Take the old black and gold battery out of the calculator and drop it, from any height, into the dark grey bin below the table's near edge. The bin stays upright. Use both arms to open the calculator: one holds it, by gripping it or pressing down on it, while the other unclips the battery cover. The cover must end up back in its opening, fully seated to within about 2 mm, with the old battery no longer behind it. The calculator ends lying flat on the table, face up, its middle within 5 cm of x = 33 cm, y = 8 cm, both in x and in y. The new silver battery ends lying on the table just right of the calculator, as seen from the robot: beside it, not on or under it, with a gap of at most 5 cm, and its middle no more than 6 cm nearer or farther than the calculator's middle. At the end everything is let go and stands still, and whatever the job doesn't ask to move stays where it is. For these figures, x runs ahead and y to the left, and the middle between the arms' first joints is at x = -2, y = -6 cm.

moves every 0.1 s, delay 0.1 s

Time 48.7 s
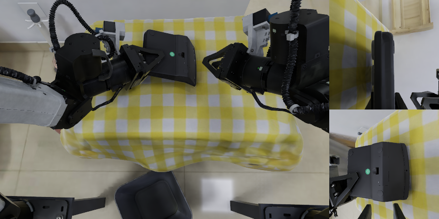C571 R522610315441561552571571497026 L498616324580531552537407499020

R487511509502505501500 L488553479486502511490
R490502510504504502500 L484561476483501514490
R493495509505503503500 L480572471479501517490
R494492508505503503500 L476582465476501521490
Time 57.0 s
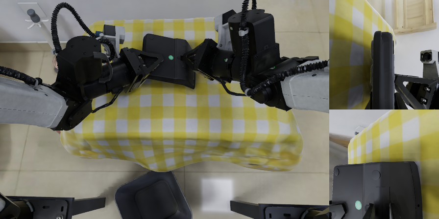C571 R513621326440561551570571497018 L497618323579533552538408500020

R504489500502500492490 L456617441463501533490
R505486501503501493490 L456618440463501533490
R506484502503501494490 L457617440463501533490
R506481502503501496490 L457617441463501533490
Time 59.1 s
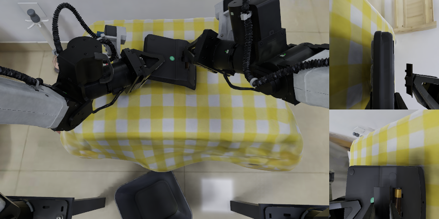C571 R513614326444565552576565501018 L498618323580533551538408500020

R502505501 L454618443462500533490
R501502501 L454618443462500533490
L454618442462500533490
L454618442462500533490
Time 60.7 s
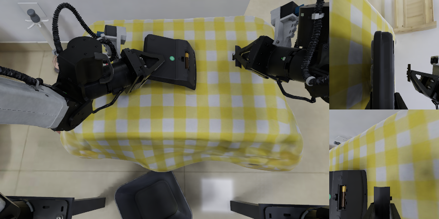C571 R545617324457570557583556494018 L498618323580533551538408500020

R506521486500494499490 L454618442462500533490
R498521489500493501490 L454618443462500533490
R495520494501493501490 L454618443462500533490
R495516495501494502490 L454618442462500533490
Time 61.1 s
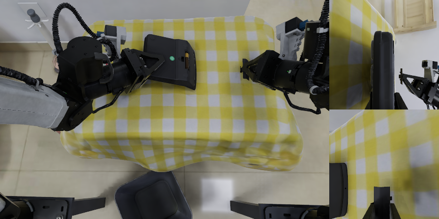C571 R549625320459573554584553492018 L498618323580533551538408500020

R494513495501495502490 L454618443462500533490
R494508497502495502490 L454618442462500533490
R493506498502495502490 L454618442462500533490
R493505497502495502490 L454618442462500533490
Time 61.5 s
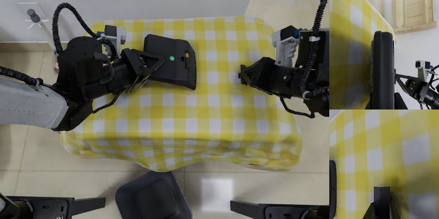C571 R550630320459574553585553492018 L498618323580533551538408500020

R494503497502495502490 L454618443462500533490
R494502496501495502490 L454618442462500533490
R494500496501495502490 L454618442462500533490
R494500495501495502490 L454618442462500533490
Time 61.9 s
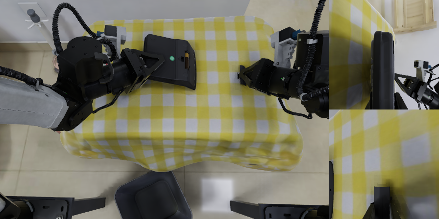C571 R550631320459573554585553492018 L498618323580533551538408500020

R494500495501495502490 L454618442462500533490
R494500495501495502490 L454618443462500533490
R495500496500496502490 L454618442462500533490
R496499497500497502490 L454618442462500533490
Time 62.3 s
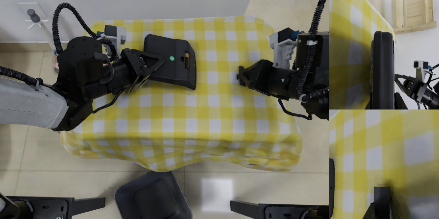C571 R549632319457573553584554495018 L498618323580533551538408500020

R498499498 L454618442462500533490
L454617443462500533490
L454618443462500533490
L454618442462500533490
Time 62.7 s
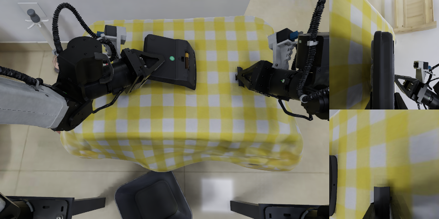C571 R548631319455572553583555497018 L498618323580533551538408500020

R500500500500501500514 L454618442462500533490
R500500500500501500509 L454618443462500533490
R500500501500501500506 L454618442462500533490
L454618442462500533490
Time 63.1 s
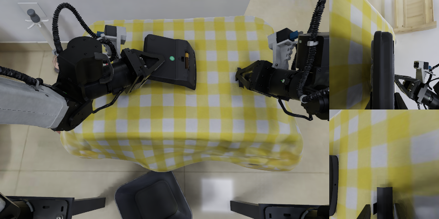C571 R548631319454572553583555497027 L498618323580533551538408500020

L454618443462500533490
L454618442462500533490
L454618443462500533490
R501499500 L454618442462500533490
R501497500 L454618442462500533490
R501493497498500499500 L454618443462500533490
R502490494496500498500 L454618443462500533490
R501483490495498497500 L454618442462500533490
R501477489494496496500 L454618442462500533490
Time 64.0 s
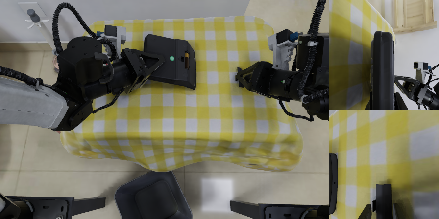C571 R548631317454573551583555496026 L498618323580533551538408500020

R496473493500483490519 L454618443462500533490
R490474495505471485519 L454618442462500533490
R482480494508458482511 L454618443462500533490
R476484492510449481500 L454618442462500533490
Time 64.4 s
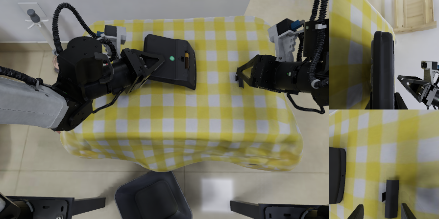C571 R548624318455576546588547508044 L498618323580533551538408500020

R469489491509444484500 L454618442462500533490
R466494488507442486500 L454618442462500533490
R466494487507443489500 L454618442462500533490
R466492486508443492500 L454618442462500533490
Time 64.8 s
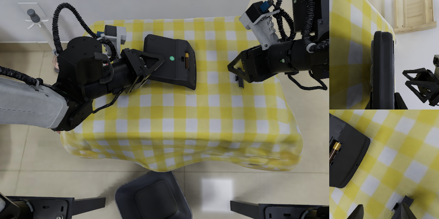C571 R541620320450580532579528554044 L498618323580533551538408500020

R466490485508443496500 L454618443462500533490
R466489485508443498500 L454618442462500533490
R465488489509446501500 L454618442462500533490
R463487493510449504500 L454618442462500533490
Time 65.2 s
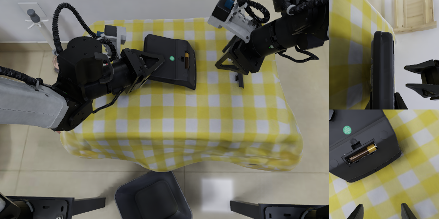C571 R532618323444582514542513590044 L498618323580533551538408500020

R465490494506462506500 L454618443462500533490
R468493495501474506500 L454618442462500533490
R474499489497484505500 L454618442462500533490
R479503487495490504500 L454618442462500533490
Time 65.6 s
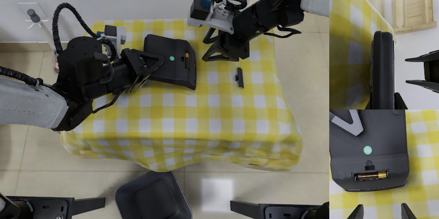C571 R523616328440580504509503600044 L498618323580533551538408500020

R484504484494493503500 L454618443462500533490
R487503487494495503500 L454618443462500533490
R489501488494496503500 L454618442462500533490
R491500489495496503500 L454618442462500533490
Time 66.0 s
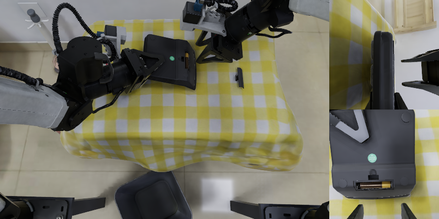C571 R520618327439580500505503600044 L498618323580533551539408500020

R491499490495497503500 L454618442462500533490
R491498490495497503500 L454618443462500533490
R492498489495497503500 L454618443462500533490
R492499489495497503500 L454618443462500533490
R493499491495497502500 L454618442462500533490
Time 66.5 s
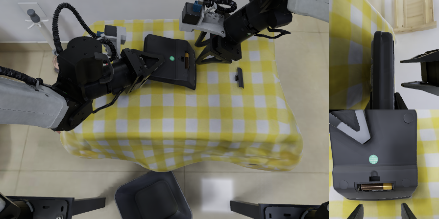C571 R519618326439579499504504600044 L498618323580533551539408500020

R496499493496498501500 L454618442462500533490
R499498495497499501500 L454618442462500533490
R500497497 L454618443462500533490
R501497499 L454617443462500533490
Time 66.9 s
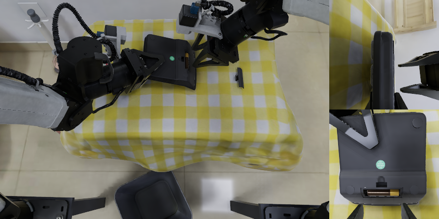C571 R517619324437578495502508600044 L498618323580533551539408500020

R501498500 L454618442462500533490
R501498501 L454618442462500533490
R501498502 L454618442462500533490
R501498502 L454618443462500533490
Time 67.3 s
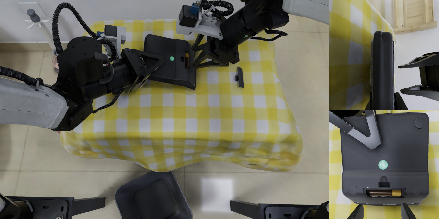C571 R517618324437578494502509600044 L498618323580533551539408500020

R501498502 L454618442462500533490
L454617442462500533490
L454617443462500533490
R499501500 L454618442462500533490
R497503500 L454618442462500533490
R495506500 L454618443462500533490
R493509499501499500500 L454618443462500533490
R492511500 L454618443462500533490
R492512501 L454618442462500533490
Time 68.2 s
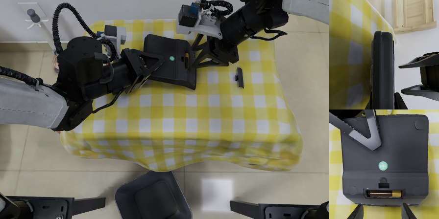C571 R517618323437578494501509600044 L498618323580533551539408500020

R495513504 L454618442462500533490
R496513507 L454618442462500533490
R497512509 L454618442462500533490
R496508511 L454617443462500533490
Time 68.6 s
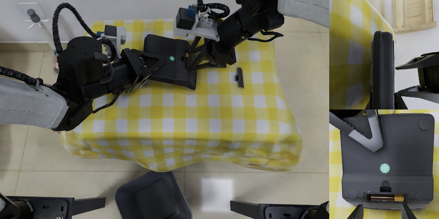C571 R516620323437578493501510600044 L498618323580533551539408500020

R496506510504501501500 L454618443462500533490
R496507508505502501500 L454618442462500533490
R495509505506502501500 L454618442462500533490
R495512500505502500500 L454618443462500533490
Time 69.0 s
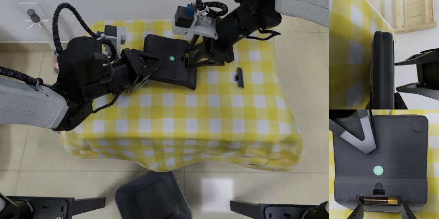C571 R515620325437577495501507600044 L498618323580533551538408500020

R496511498504502499500 L454618442462500533490
R495512497504502499500 L454617442463500533490
R495512497503502498500 L454617442463500533490
R496511497502502498500 L454617443463500533490
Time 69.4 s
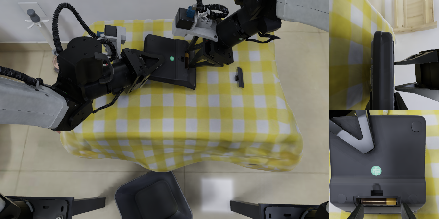C571 R515621326436576498502504600044 L498618323579533551538408500020

R496511497502501498500 L455616443463500533490
R496511497502501498500 L455616443463500533490
R496511497 L454617443463500533490
R496511496 L454617443463500533490
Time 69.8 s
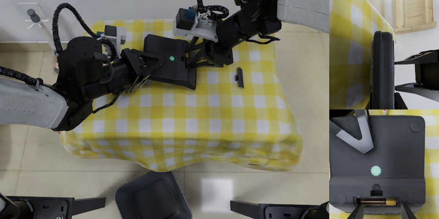C571 R515621326435576499502504600044 L498618323579533551538408500020

R496511497 L454617443463500533490
R496511497 L455617443463500533490
R497509496500500497500 L454617443463500533490
R498508496 L454617443463500533490
R502504493498500497500 L454617443463500533490
R505500492497500497500 L454617443463500533490
R508494491496500497500 L454617443463500533490
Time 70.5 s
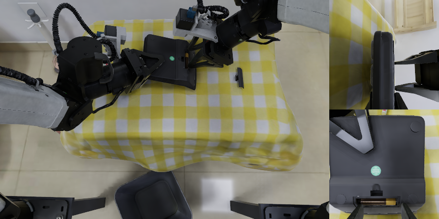C571 R515621326435576499502503600044 L498618323579533551538408500020

R512489490495499497500 L454617443463500533490
R512484495497499498500 L455617443463500533490
R511480499 L454617443463500533490
R511483500 L454617443463500533490
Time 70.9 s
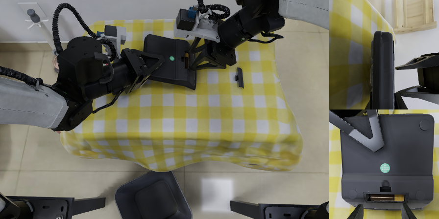C571 R516619323437577494500508600044 L498618323579533551538408500020

R510486499 L454617443463500533490
R508489499 L454617443463500533490
R505489500 L454617443463500533490
R504489501 L454617443463500533490
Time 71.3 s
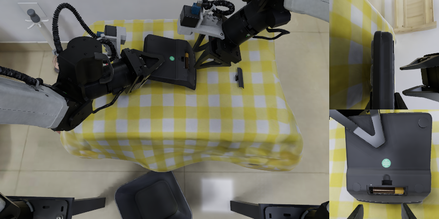C571 R518618323438578492500510600044 L498618323579533551538408500020

R504490502 L454617443463500533490
R504490502 L455617443463500533490
R504490502 L455617443463500533490
R502492502 L454617443463500533490
R499495501 L454617442463500533490
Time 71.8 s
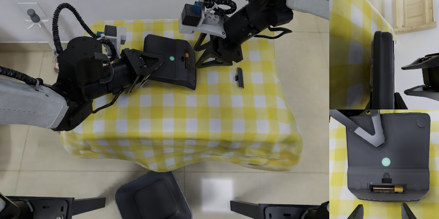C571 R519617323438578493501509600044 L498618323579533551538408500020

R495503500 L454617442463500533490
R491509500 L455617443463500533490
R490510500 L455616444463500533490
R491512500 L455616443463500533490
R492512500 L454618442463500533490
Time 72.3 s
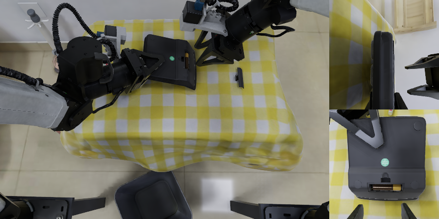C571 R519615323437578494501508600044 L498618323579533551538408500020

R492512499 L454618442463500533490
R492512498 L454617443463500533490
R493512498 L455616444463500533490
R493512498 L455616443463500533490
